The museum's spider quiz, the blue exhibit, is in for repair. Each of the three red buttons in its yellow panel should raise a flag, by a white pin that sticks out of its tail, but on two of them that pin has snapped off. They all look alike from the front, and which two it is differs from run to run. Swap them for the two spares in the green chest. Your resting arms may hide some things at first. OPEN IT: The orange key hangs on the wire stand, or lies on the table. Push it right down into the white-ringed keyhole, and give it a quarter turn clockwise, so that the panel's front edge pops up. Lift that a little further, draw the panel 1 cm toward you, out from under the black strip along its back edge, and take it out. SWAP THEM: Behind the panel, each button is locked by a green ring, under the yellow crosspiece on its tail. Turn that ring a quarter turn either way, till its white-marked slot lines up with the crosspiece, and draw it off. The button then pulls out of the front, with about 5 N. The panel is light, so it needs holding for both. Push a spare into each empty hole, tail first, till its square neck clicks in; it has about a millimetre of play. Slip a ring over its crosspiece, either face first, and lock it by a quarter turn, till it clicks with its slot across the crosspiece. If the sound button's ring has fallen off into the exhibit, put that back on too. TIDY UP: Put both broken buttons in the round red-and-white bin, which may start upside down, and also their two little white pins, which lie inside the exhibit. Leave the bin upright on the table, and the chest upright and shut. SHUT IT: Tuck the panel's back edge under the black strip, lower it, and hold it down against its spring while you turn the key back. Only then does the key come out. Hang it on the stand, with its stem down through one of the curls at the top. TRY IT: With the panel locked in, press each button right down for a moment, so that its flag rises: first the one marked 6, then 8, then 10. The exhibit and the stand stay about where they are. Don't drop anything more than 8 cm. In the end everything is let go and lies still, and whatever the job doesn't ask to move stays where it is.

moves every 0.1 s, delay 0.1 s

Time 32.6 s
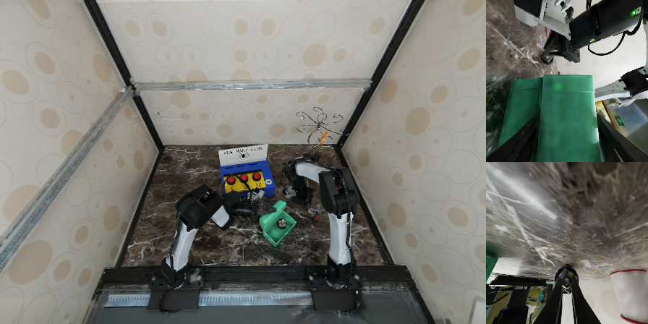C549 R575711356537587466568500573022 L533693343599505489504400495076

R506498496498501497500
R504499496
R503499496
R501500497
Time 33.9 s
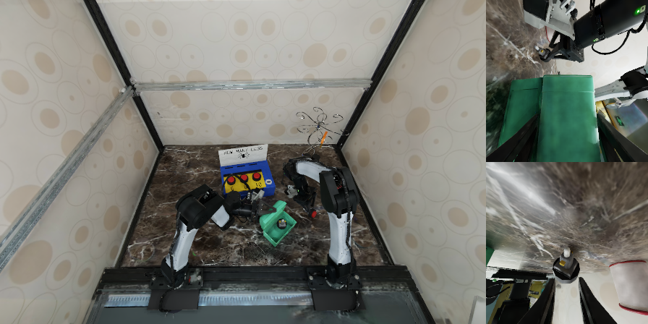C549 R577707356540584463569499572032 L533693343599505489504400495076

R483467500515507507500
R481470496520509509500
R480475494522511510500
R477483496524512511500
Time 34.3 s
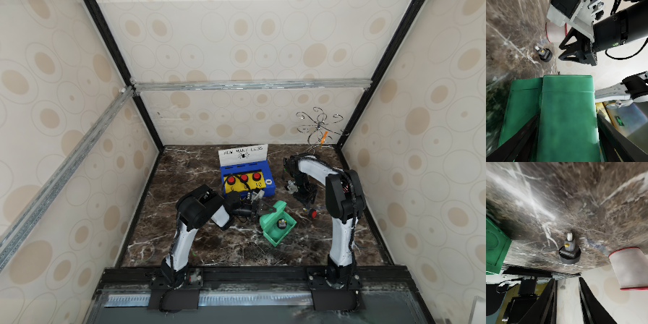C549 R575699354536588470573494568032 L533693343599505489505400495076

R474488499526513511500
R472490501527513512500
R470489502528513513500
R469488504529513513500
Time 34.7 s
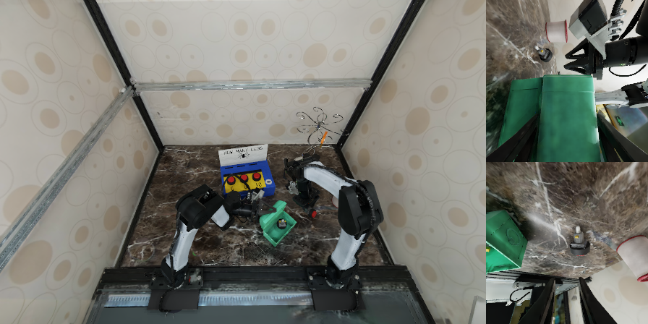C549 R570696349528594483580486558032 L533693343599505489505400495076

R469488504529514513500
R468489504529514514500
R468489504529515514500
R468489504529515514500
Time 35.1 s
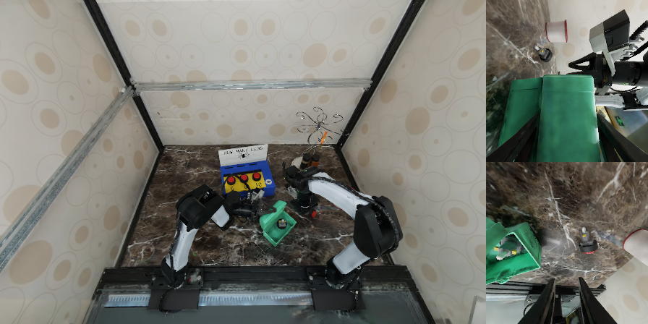C549 R565694345522598499586481547032 L533693343599505489505400495076

R468489506529515514500
R470489506530515514500
R471488507530516514500
R471487507530516514496
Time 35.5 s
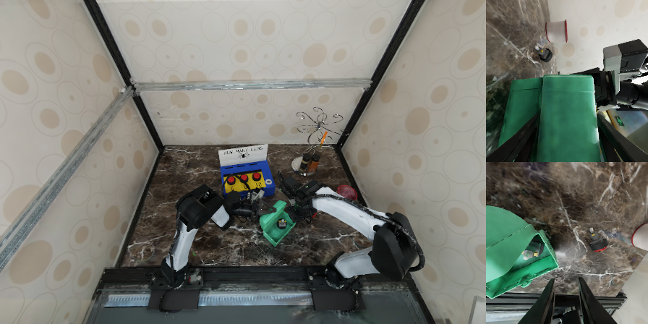C549 R558693339515597519593479532032 L533693343599505489505400495076

R471487508531517515500
R471488508531517515500
R473488508531517516500
R473487509531518516500
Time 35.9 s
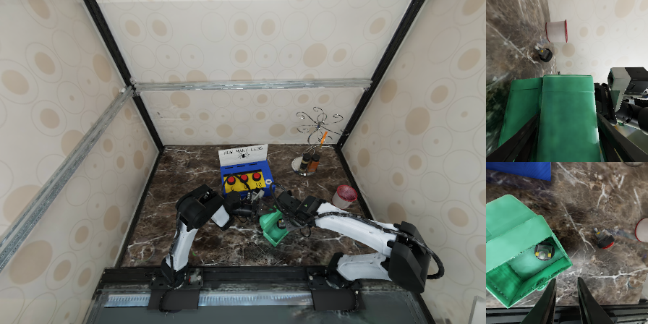C549 R553694335513593535596479520029 L533693343599505489505400495076

R475486510529517517500
R479485512525515516500
R482486512523514515500
R483487511521512514500
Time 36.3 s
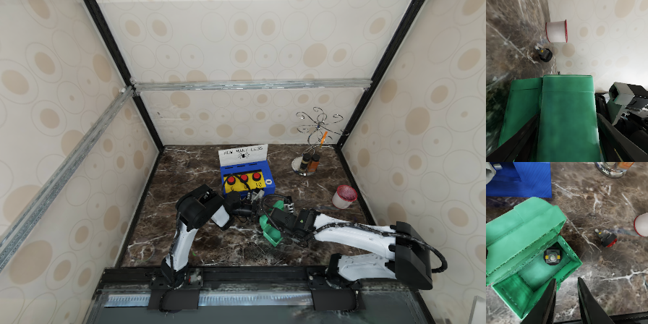C549 R548695333513585552598482506029 L533693343599505489505400495076

R482489509520510514500
R484490509518509513500
R484491508518509512500
R483491507518509512500
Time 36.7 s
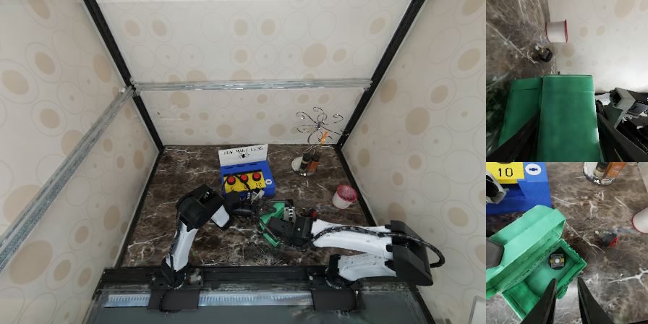C549 R546694333513578562599487496029 L533693343599505489505400495076

R485491507516507512500
R488490508513506511500
R490488509510504510500
R489488508509503509500
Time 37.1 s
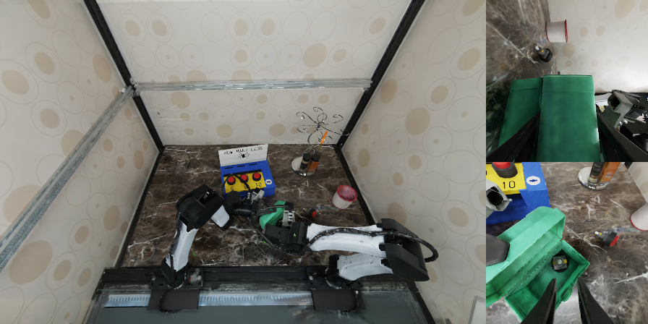C549 R544695332514572568599491489029 L533693343599505489505400495076

R488489507507501508500
R488490507507501508500
R490491506506500507500
R492493504504500505500
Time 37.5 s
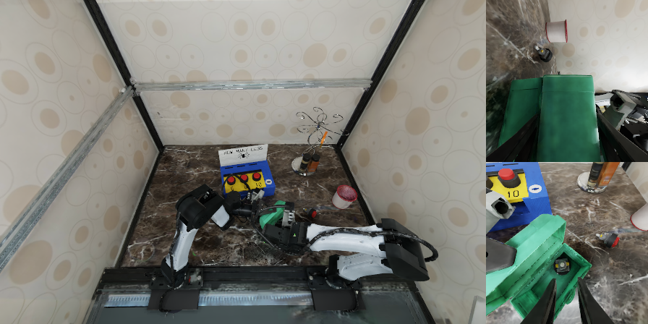C549 R543694334513569571599495487029 L533693343599505489505400495076

R495495502502500503500
R498496501
R499497500
R499498500
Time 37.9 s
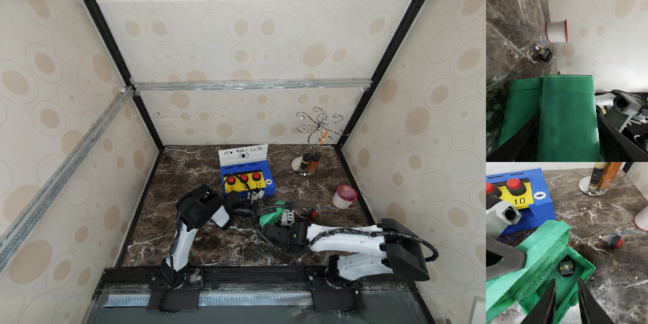C549 R542693334511568573599499486029 L533693343599505489505400495076

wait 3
R500505503501500501500
R502511507
R503517510502501501500
R505520510
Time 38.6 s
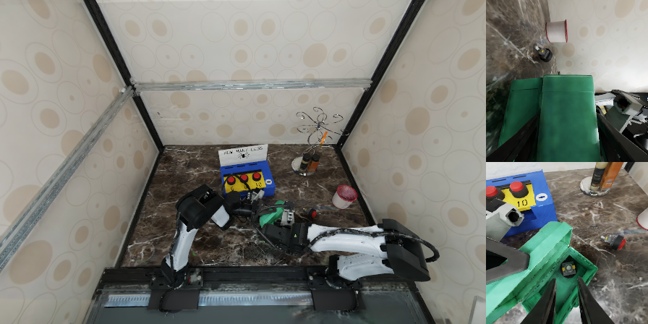C549 R541693335509567574599502486029 L533693343599505489505400495076

R503519508
R501516506
R502515505
R503515505501499497500
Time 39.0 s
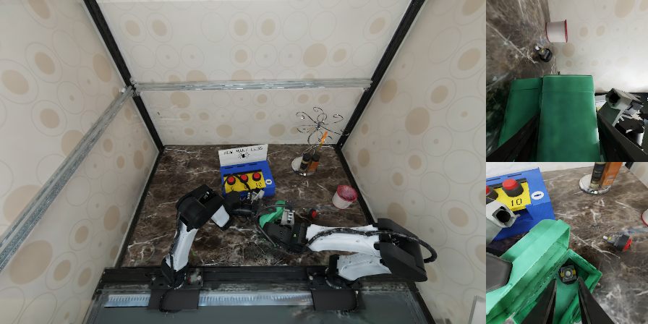C549 R542697337509566574599503485029 L533693343599505489505400495076

R504516505500499497500
R505516505500499497500
R505514505
R504513505500499497500
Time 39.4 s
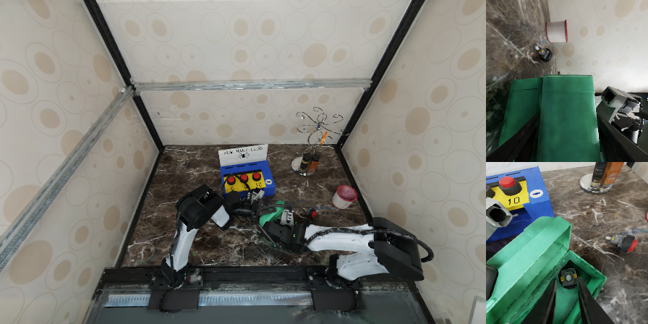C549 R542699339509565575599504485029 L533693343599505489505400495076

R504511503499499497500
R504510502499499497500
R505509500499499496500
R505509499498499496500
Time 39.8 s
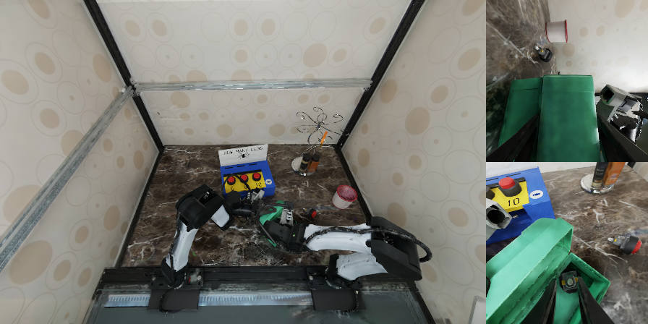C549 R541700340508565576599505485029 L533693343599505489505400495076

R506509499498499496500
R506509499498499496500
R505508499498499496500
R503506499
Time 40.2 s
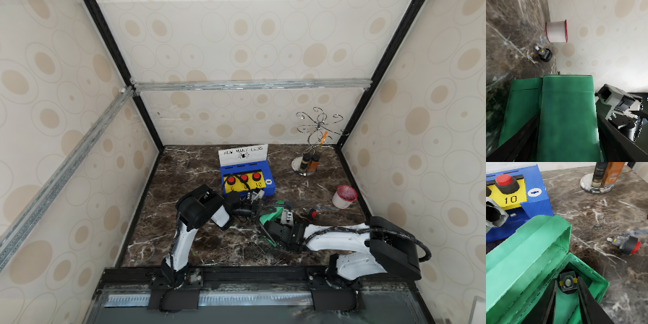C549 R542701340510565575599502485029 L533693343599505489505400495076

R500503499
hold
hold
hold
R500501499500500501471
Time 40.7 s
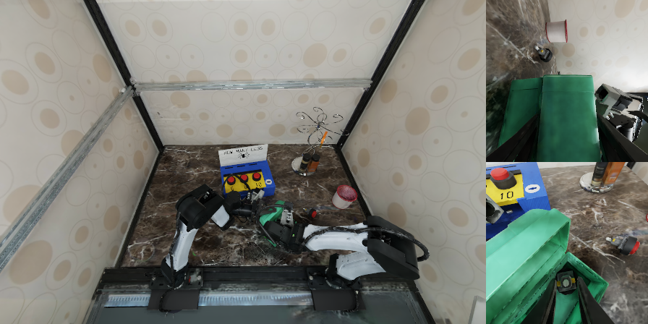C549 R543702340510565575599500486029 L533693343599505489505400495076

R500501499500500501471
R500500499500500501489
R500500499500500501493
R500500500500500501493
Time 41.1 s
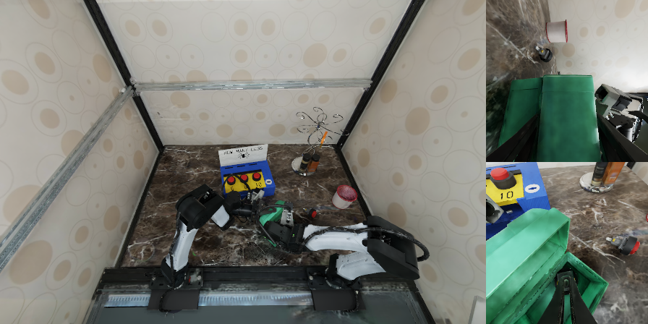C549 R543702340510565575599501486007 L533693343599505489505400495076

R500500500499500501493
hold
hold
hold
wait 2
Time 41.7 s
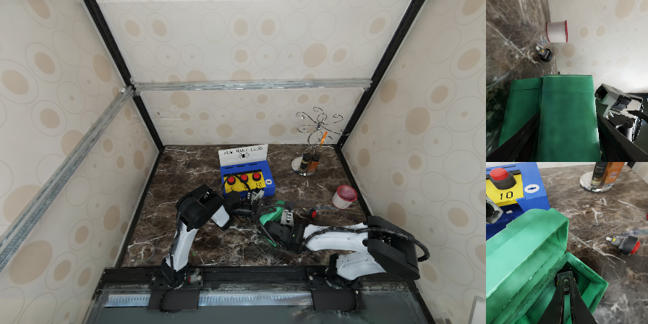C549 R543702340510565575599501486007 L533693343599505489505400496076

hold
hold
R498493496
R497485493
R498471491
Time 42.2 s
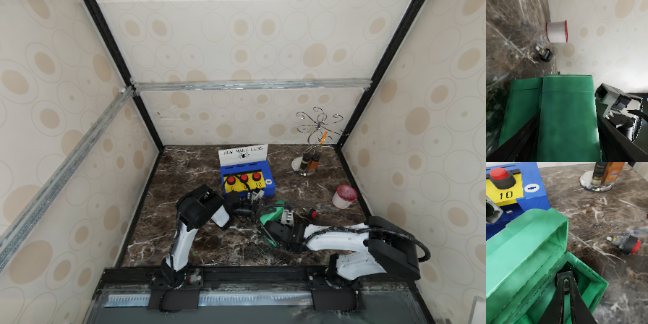C549 R543702340510566574599501486007 L533693343599505489505400496076

R496457491
R497463495
R503463494
R509463492500502498493
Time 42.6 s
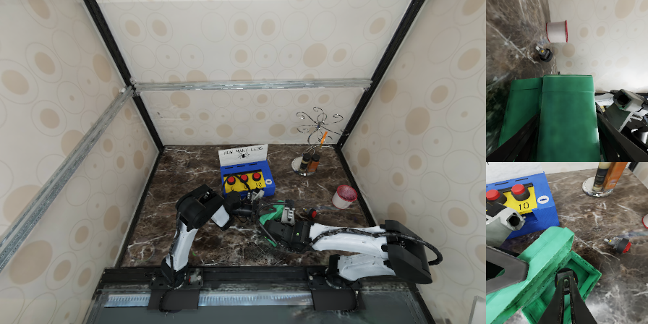C549 R541693337507567574599504488007 L533693343599505489505400495075

R508466493
R514470494498503505493
R523480493494504508493
R531488496489505512493
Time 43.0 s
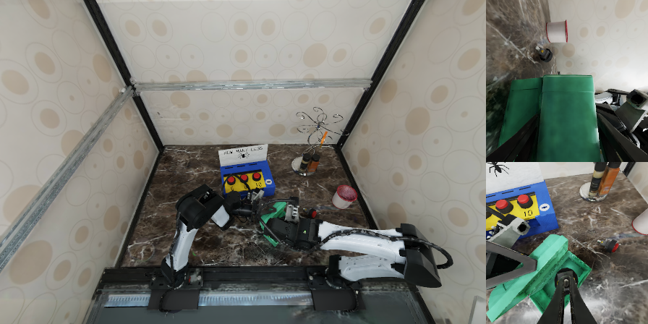C549 R543685335506568573599504487007 L533693343599505489505400495075

R533494500487505515493
R531502507485503514493
R525506511483499514493
R517506521483496515493
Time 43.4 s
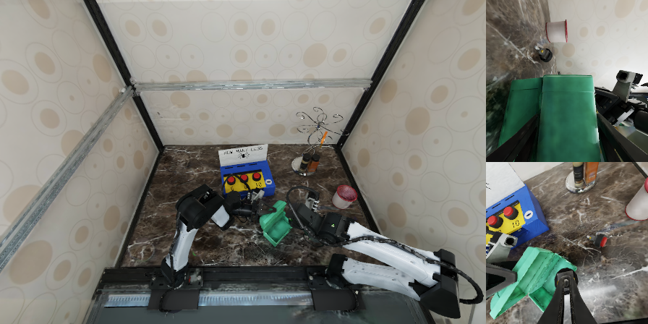C549 R555681336501576566595520476007 L533693343599505489505400495075

R510504528484494518493
R496500522490491515493
R490493528494489516493 L502500498503501503490
R490490535495490517493 L504500496506501506490
